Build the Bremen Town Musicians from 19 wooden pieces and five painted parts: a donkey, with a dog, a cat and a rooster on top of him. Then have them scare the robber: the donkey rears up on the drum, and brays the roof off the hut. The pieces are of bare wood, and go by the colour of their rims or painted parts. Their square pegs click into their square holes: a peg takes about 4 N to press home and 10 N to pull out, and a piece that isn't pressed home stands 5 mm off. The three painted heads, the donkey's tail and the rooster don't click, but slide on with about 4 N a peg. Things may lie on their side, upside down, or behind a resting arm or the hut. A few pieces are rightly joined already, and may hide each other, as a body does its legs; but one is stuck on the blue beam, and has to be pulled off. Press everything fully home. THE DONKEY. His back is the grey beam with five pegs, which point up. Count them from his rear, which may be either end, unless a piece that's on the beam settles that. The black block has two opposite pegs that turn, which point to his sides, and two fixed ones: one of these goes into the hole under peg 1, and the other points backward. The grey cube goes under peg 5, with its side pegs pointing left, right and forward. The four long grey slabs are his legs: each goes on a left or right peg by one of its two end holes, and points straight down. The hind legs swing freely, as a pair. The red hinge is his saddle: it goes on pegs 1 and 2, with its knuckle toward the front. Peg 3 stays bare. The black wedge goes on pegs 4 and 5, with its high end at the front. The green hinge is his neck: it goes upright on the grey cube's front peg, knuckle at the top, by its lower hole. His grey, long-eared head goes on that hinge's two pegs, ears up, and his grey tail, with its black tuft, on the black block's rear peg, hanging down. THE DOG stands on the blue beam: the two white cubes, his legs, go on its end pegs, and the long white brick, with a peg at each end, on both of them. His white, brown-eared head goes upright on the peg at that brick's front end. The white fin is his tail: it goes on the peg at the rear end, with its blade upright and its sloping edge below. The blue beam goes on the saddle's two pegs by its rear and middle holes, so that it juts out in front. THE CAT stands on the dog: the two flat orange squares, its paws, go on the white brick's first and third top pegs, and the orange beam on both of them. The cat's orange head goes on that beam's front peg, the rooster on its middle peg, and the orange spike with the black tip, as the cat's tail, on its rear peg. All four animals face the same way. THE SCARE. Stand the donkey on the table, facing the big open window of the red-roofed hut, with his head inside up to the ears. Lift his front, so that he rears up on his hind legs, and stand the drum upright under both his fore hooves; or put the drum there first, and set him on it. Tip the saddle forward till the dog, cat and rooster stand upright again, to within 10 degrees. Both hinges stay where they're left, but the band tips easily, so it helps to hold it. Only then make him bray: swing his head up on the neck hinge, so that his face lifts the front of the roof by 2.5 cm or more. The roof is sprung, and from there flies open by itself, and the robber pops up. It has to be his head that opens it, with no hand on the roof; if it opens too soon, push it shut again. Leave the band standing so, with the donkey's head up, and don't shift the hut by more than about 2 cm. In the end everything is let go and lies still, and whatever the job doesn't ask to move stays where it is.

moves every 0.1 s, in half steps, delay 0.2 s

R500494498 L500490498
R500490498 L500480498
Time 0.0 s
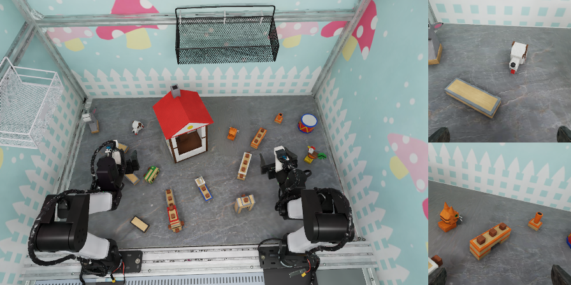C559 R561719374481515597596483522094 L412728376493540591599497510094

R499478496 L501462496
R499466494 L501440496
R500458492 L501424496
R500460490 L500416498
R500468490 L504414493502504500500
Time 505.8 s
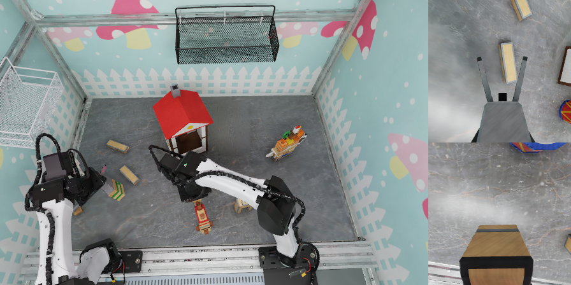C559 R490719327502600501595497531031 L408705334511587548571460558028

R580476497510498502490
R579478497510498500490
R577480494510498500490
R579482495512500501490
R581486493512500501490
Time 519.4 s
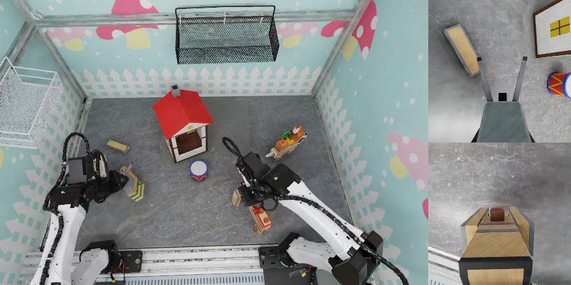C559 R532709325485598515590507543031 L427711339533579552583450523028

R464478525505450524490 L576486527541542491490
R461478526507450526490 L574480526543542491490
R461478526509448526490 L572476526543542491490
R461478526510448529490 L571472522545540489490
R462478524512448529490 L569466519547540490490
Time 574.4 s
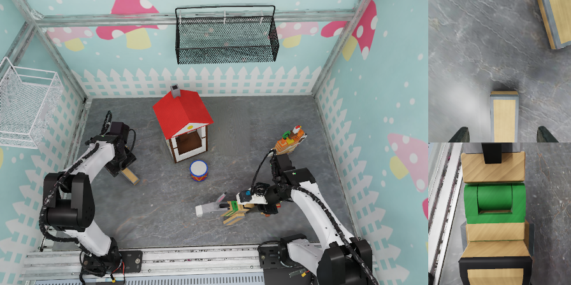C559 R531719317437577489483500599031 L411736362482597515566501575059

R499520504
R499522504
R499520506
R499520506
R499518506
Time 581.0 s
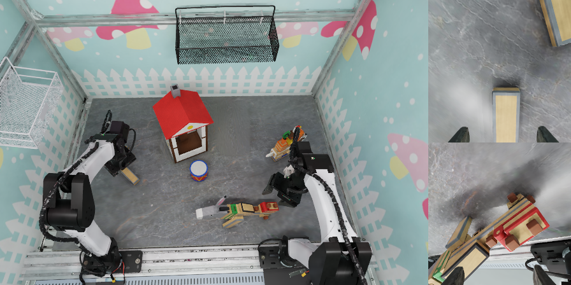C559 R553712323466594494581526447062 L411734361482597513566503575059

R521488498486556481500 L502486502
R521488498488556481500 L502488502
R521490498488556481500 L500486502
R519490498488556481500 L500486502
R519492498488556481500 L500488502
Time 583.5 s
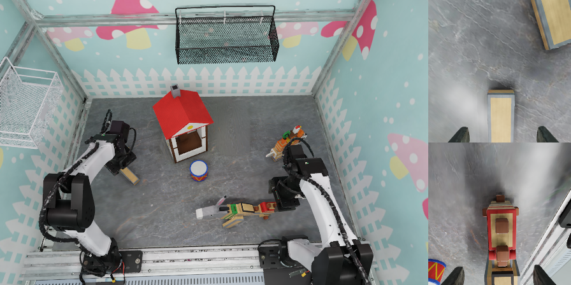C559 R555716322477597494517499402062 L412734363482597515566500575059

R512500501502498492500 L497510495
R510500500502500492500 L497510495
R510500500501500494500 L499510496
R508500500501498494500 L499510496
R508500500 L499510496
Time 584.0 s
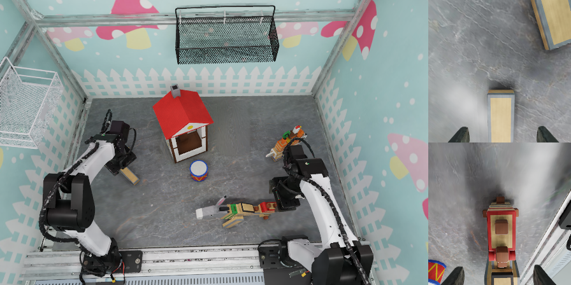C559 R555716322478597495517499402062 L412734363482597516566500575059

R508500500 L499510496
R508500500 L499510496
R508500500 L499510496
R508500500 L499510496
R506500499 L499508496
L498506498
L498506498
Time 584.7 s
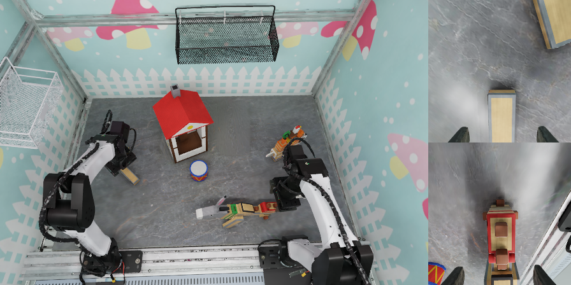C559 R556717322480598495517499402062 L412735362482597515566501575059

L498506498
L498506498
L498506498
L498506498
L498506498
L498504498
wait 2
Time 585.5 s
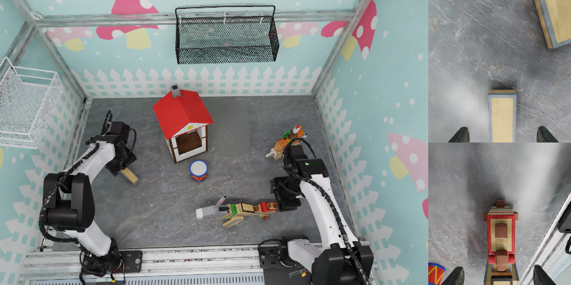C559 R556717322480598496518499402062 L412735362482597515567501575059

hold
R495516497500502502500 L493522496
R489532494501502504500 L487540493496502501500
R487544495501502506500 L487548495
R485544501503504507500 L489544506
R484542509503504505500 L493532513
R483542511503504505500 L495526515
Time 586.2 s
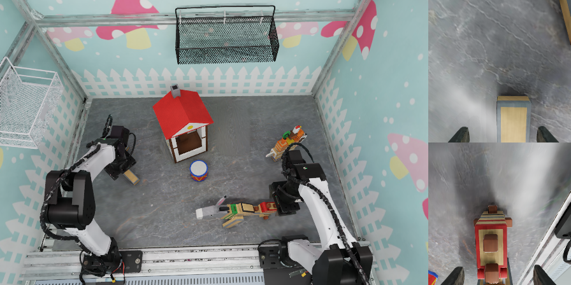C559 R556722319480598493519497402062 L410741360482598512567504574059

R485528513503504505500 L495516511
R485526513503506505500 L500514510
R485524513503504505500 L502512509503500497500
R486522509 L503512507
R488520510 L503506513
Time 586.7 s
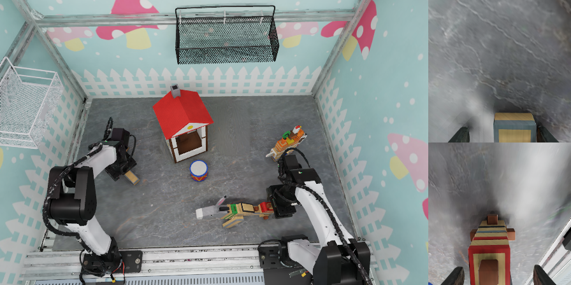C559 R555728319480598494519498402062 L409745361481597513567503574059

R488518510 L502502517507500497500
R487520505 L504500521506498499500
R487514505 L504500521506498499500
R489514506 L503498515
R489514506 L503498513
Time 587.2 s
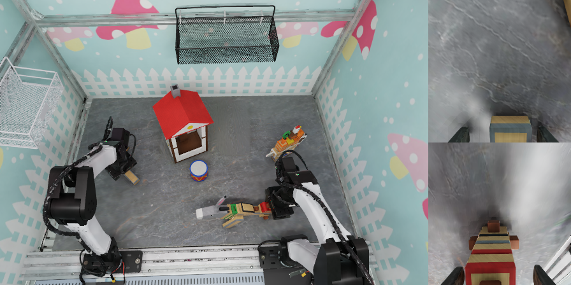C559 R554732319480598495519499402063 L409745362481597514567502574059

R493510505500504502500 L503498513
R494504507502504500500 L503498513
R496502507 L503498513
R494502507 L503498513
R495502505 L503498513
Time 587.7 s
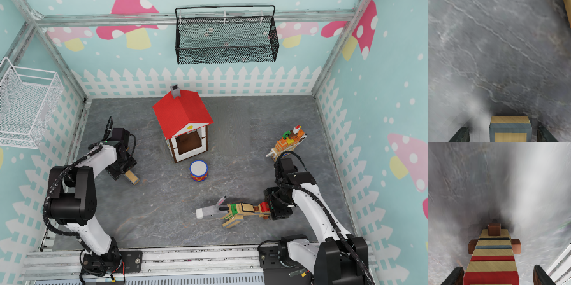C559 R554733319480598495519499402063 L409745362481597514567502574059

R495500505 L502498511
R495500503 L501498506
R495502503
R495502503
R495500503
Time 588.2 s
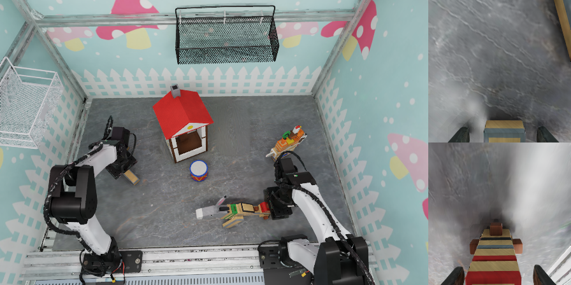C559 R554733320480598496519500402063 L409745364481597515567501574059

R495500503
R495502505
R493502505
R493502505
R493502505
R495502503
R497500503
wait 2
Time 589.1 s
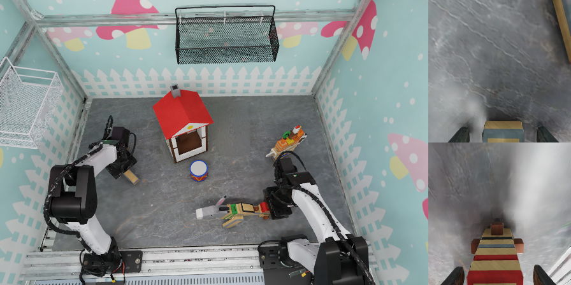C559 R554733320480598496518500402063 L409745364481597516567501575059

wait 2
R498502502500502500460 L500500498500500500460
R498502502500502500460 L500500498500500500460
R498502502500502500460 L500500498500500500460
R498502500500502500469 L500500498500500500470
R498502500500502500469 L500500498500500500470
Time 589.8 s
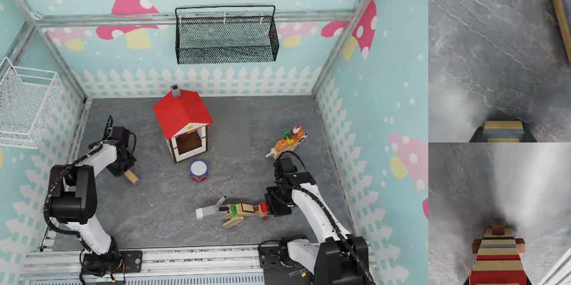C559 R554733320479598497518500402031 L409745364481597515567501575031

R498502500500502500469 L500500498500500500470
hold
hold
hold
hold
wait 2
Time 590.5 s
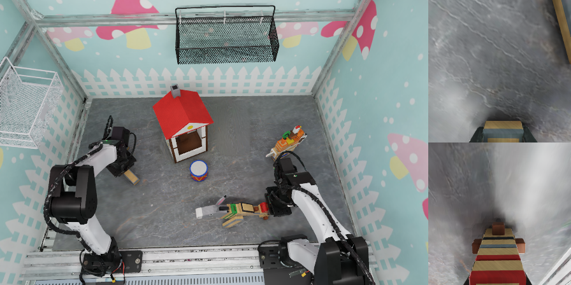C559 R554733320480598497516500401031 L409745364481597515567501575030

hold
R500490498 L500492498
R500480498 L500486498
R500462500 L500474500
R500444502 L498464498
R500432502 L500454502
R495430503 L501448506
R497448497 L500456508
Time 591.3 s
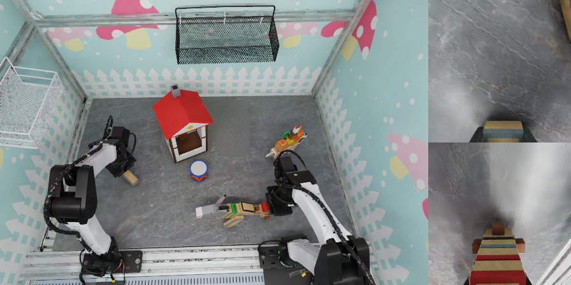C559 R554729321482598497516500401031 L409744363481597513567503575030

R495466495 L501468506
R495476495 L499478504
R494478499 L501482506
R493478503 L500482510
R493478505503498505490 L500480510
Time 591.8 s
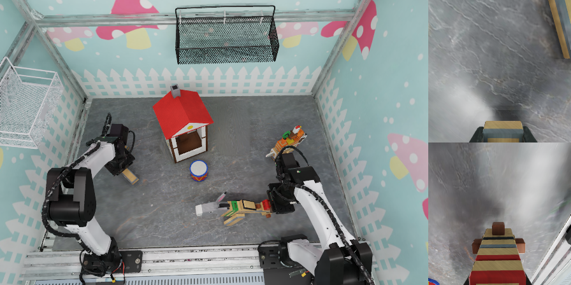C559 R554726320482598496516499401031 L409741363481597513567503575030

R493478505503498505490 L500480510506502499490
R493482505503498505490 L500480510506502499490
R495484503 L502482511506502499490
R495486503 L502482511506502499490
R495486503503498505490 L502480511506502499490
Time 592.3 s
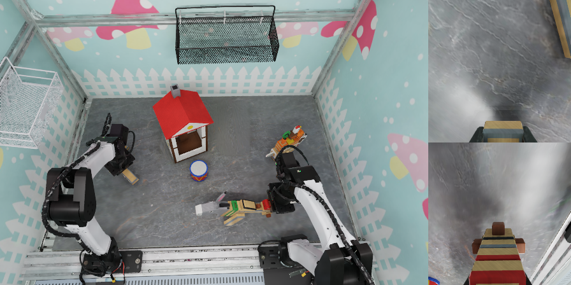C559 R554725320482598496516499401031 L409741363481597513567503575030

R495486503503498505490 L502480511506502499490
R495486503503498505490 L502482511506502499490
R495486503503498505490 L502480511506502499490
R495486503503498505490 L502480511506502499490
R495486503503498505490 L502480511506502499490
R495486503 L502482511506502499490
R495490503 L502480511506502499490
R496496501 L502482511
R496498499 L502484511
R496498501 L502486511
R496498501 L500486508
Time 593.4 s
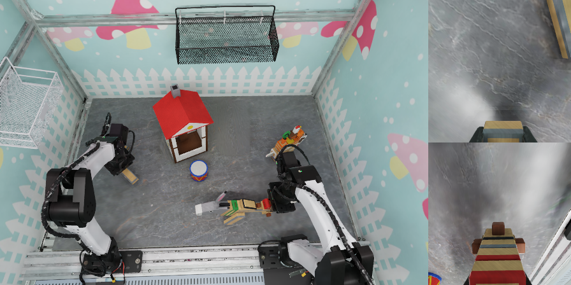C559 R554723320481598497516500401031 L409740363481597514567502575031

R496498501 L500486508
R496498501 L500488508
R496498501 L502486509
R496498501 L502488509
L502488509
L502486509
L502486509
L502486509
R495498503499494504490 L513482505507506497490
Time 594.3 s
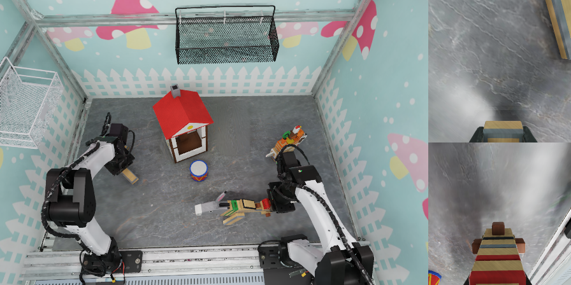C559 R554723320480598497517500401031 L409740363481597514567502575031

R489498504501488506490 L526478502509510496490
R478496505502478511490 L546472494511520494490
R472496506501470513490 L567474486512528490490
R465494511502462517490 L581480477513538488490
R458492513504456519490 L585482476515542487490
R465494511503464515490 L567488484513534488490
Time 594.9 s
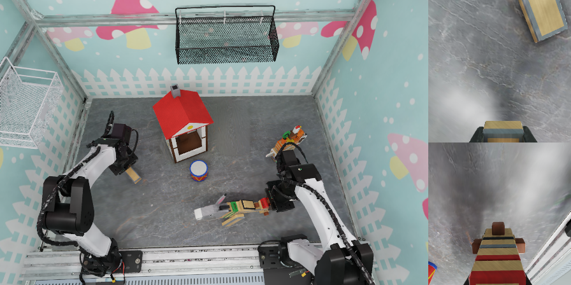C559 R551721321475597495528503404031 L417734362486596523574495567030

R461494510505462515490 L569486486515536489490
R459492511506458518490 L575484486517538489490
R465494511505466515490 L562490487512534490490
R463494512506462518490 L569484484515538489490
R459492511506460518490 L573482485519540488490
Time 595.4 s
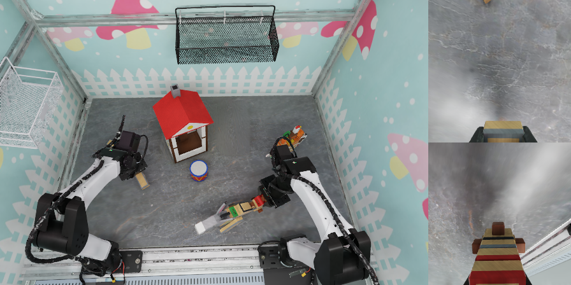C559 R545720324469595492548508412031 L429730357496595532585487550030

R463494508505466515490 L559488484515532489490
R459494509506464518490 L569482482517538487490
R457494509506460520490 L573478483519542488490
R464496504505468515490 L558488488517534489490
R460494506506464518490 L567482482519538488490
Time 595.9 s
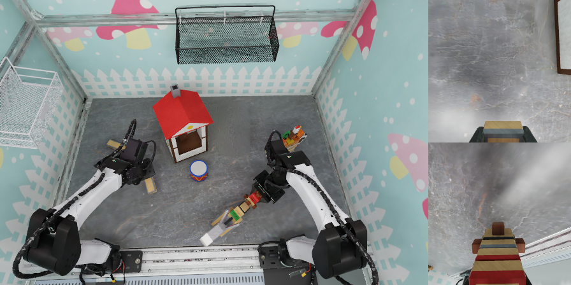C559 R539718326462592488566517427031 L441726353509591540593478528030

R456492505506460520490 L572478481521540486490
R447492507507454522490 L582474471524546485490
R444492504507452524490 L591466469528552484490
R443492500509450524490 L587464468529552482490
R443490500511450525490 L585464465529552482490
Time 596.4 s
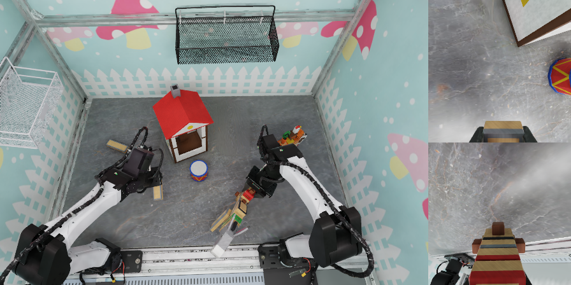C559 R532716329458589484578527444031 L452723347523587545596472505030

R441492499510450527490 L586462464531552480490
R441492497510450527490 L587460460531552480490
R440494493509450526490 L585456457531552478490
R441492491509452526490 L583452457533552479490
R441492487508452528490 L582450454534550477490
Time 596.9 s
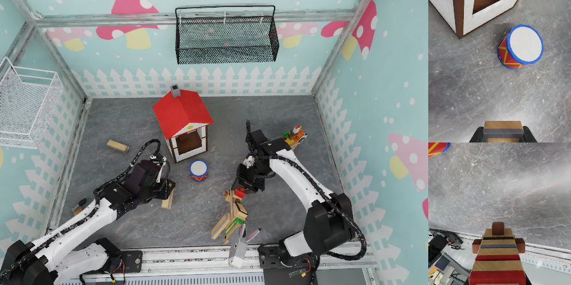C559 R522715330452585477587542474031 L465717337544577546590465472030

R442492485510452529490 L580450452534550475490
R458496487505466522490 L560460470525536479490
R458496485504468521490 L555460471525534479490
R463496484502472521490 L555462473525532479490
R461498483500470518490 L557462465525534479490
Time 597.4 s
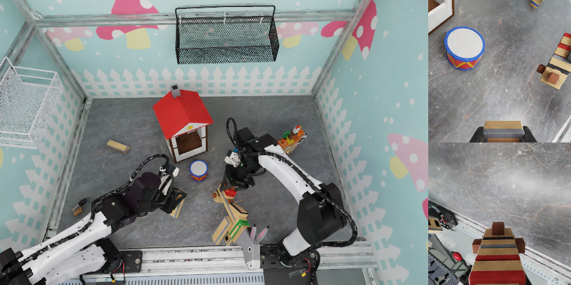C559 R513713330448580470584555503031 L476711328562566542575463446030

R471500483499480514490 L546466477520526482490
R475500484497484512490 L544470487518520482490
R480498481495486511490 L543478491516518483490
R480500481494486509490 L544482487516518483490
R481500484494488509490 L541482489514518485490
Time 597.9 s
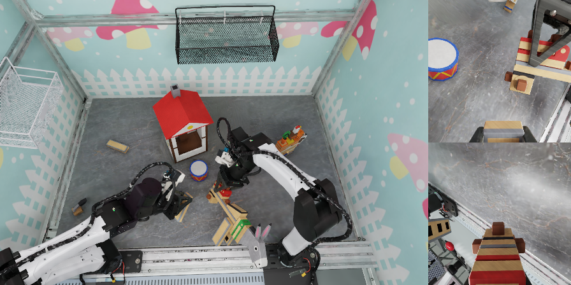C559 R508712329446577467577561518031 L482708323571559538566464434030

R483502484492490507490 L539484492514516485490
R487502483493494505490 L537488500511512486490
R491502486491496502490 L534494501511510488490
R493502486491498502490 L534496503508510490490
R492502488489500502490 L530494503508508490490
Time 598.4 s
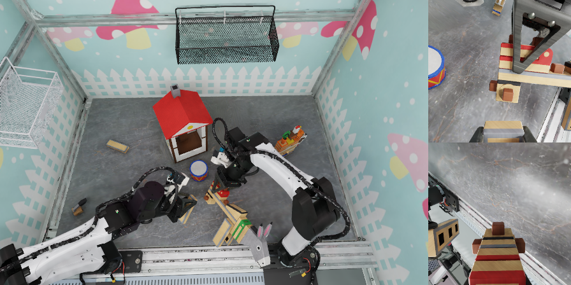C559 R506712329445576465573564524031 L486708321575555536561464429030

R493502486489500502490 L526490504508508490490
R495504487489500502490 L522486501508506490490
R495504487490500500490 L520486502508506490490
R495504487490500500490 L518488502508506490490
R495504487490500500490 L518488504508506490490
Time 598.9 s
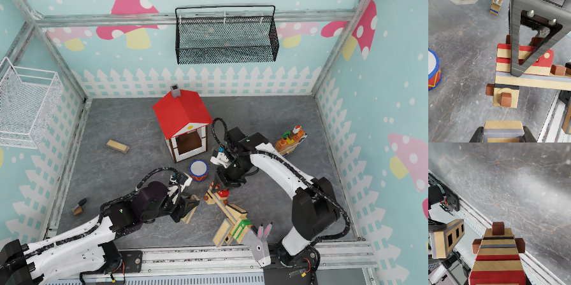C559 R505712329445576464573564524031 L488709322576555536560464428030

R495504487490500500490 L518490504508506492490
R495504487490500500490 L518488504508506492490
R496504489490500500490 L516488503508506492490
R498502491492502500490 L516488501508506492490
R500500492494502499490 L516488501508506492490
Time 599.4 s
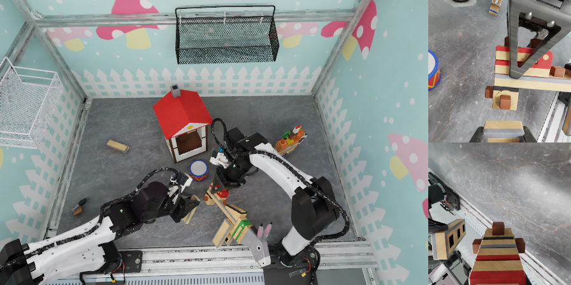C559 R505712328445575463572565524031 L488709322576555536560464428030

R501500494 L516488501508506492490
R501500494 L516488503508506492490
R501500494 L516488501508506492490
R501500494 L516488501508506492490
R501500494 L514490501506506491490
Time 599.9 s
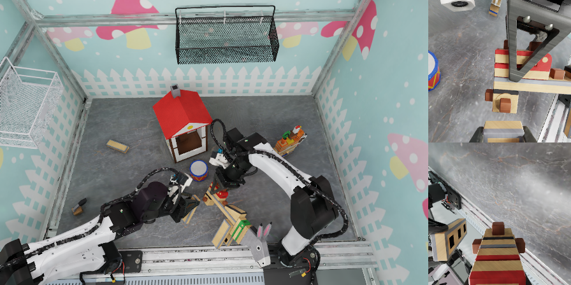C559 R504712328445574462572565523031 L488709322576554536559464428030

R501500494 L514490501506506493490
R501500494 L514490501506506493490
R503500497 L514490501506506493490
R503500497 L514490501506504493490
L514490501506504493490
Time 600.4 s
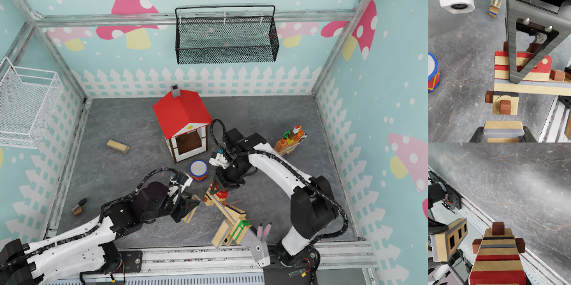C559 R504712328445574462572565523031 L489709322576554536559464428030

L514488501506504493490
L514490503506504493490
L514490503506504493490
L514490503506504493490
L514488503506504493490
L514488503506504493490
L512488501506504493490
L510490500506504493490
L510490500506504493490
L508490500503504495490
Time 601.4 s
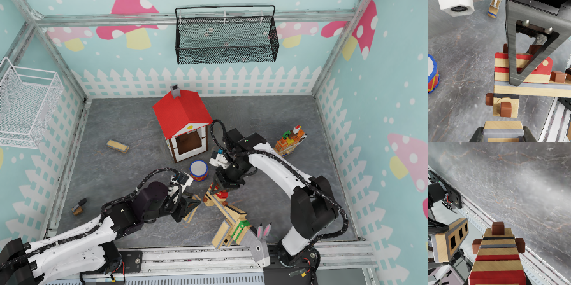C559 R504712327445574461573565522031 L489709322577553536559464427030

L508490500503504495490
L508490500503504495490
L508490500503504495490
L508490500503504495490
L508490500503504495490
L508490500503504495490
L506494501
L504498501
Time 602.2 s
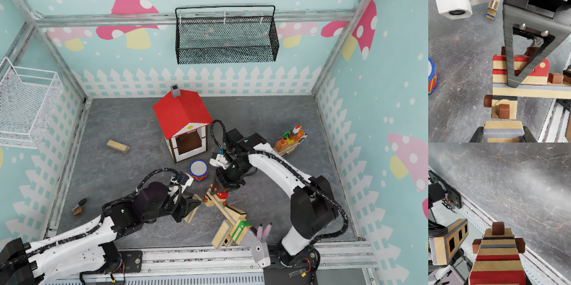C559 R505712327445574461573565522031 L490708322578552536558464427030

hold
hold
hold
hold
L507502506507502497490
L516498510514504493490
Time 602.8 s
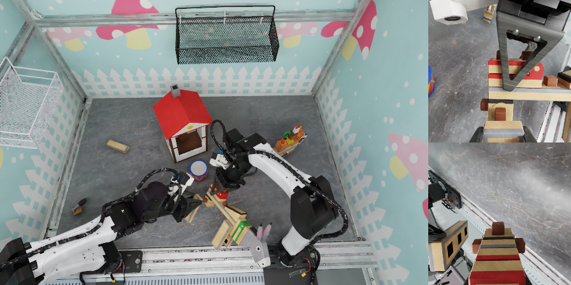C559 R505712327445574461573565522031 L491707322579550535556464426030

L521502509514506493490
L521500507514508493490
L521496507510504492490
L519496506506502493490
L516496503503500495490
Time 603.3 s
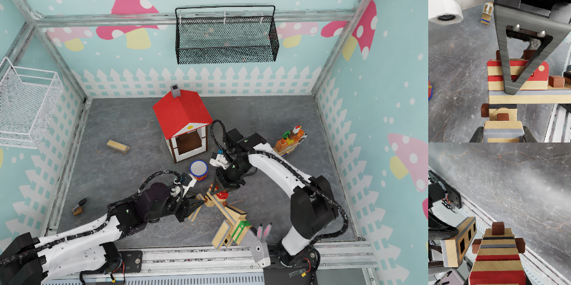C559 R505712327445574461573565522031 L493710323581547535553467422030

L512494503
L506492501
L500498500498498500490
L495504497495498503490
L493508494495498505490
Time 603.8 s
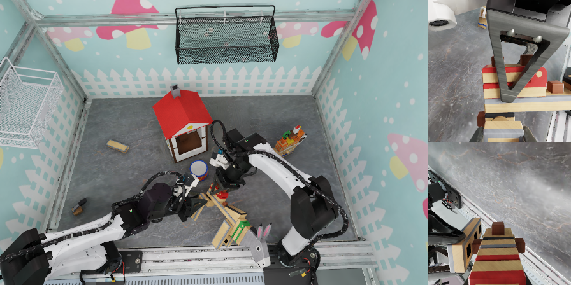C559 R505712327445574461573565522031 L495710323582545535552467421030

L493508494495498505490
L495506497495498503490
L495504497
L497502497
L497502497
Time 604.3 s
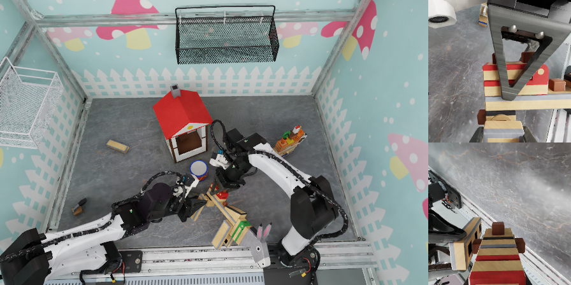C559 R505712327445574461573565522031 L495711323581546535552467422031

L497502497
L495502497
L495502497
L497502497
L497500497
L497500497
L497500497
L497500497
L497500497
L497500497
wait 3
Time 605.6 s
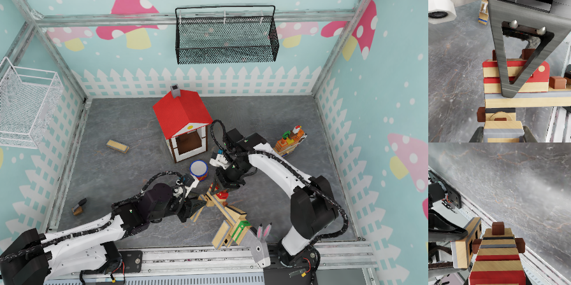C559 R505712327445574461573565522031 L494711323581547534553466422031

hold
hold
hold
hold
hold
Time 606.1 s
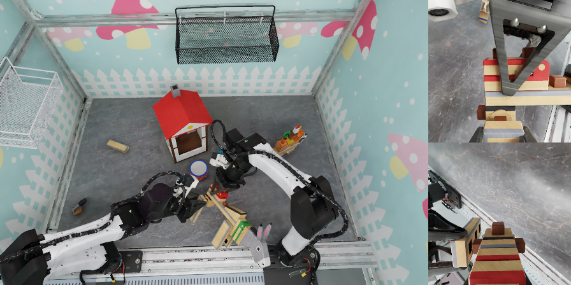C559 R505712327445574461573565522031 L494711322581548534553466423031

hold
R498502498498500500490
R495504495497500497490 L500500500
R495504495
R497504495
R497504495
R497504495
R497502495
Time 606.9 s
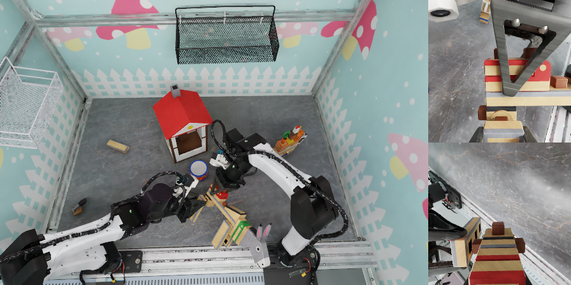C559 R504712327445574461573565521031 L494711323581548535554466423031

R497502495498498500490
R497502495
R498502498
R498502498
R498502498
R497502497
R497502497
R497502497
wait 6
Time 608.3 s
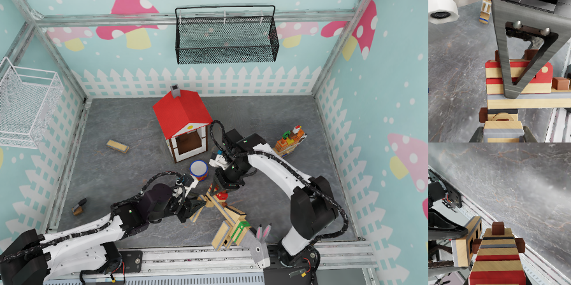C559 R504712326445574460573565521031 L494711323581548535553466423031

R500500500
R498496500499500504490
R496494499
R496494499497500503490
R498496500
R498496500
R498496502
R498496502
R498498502
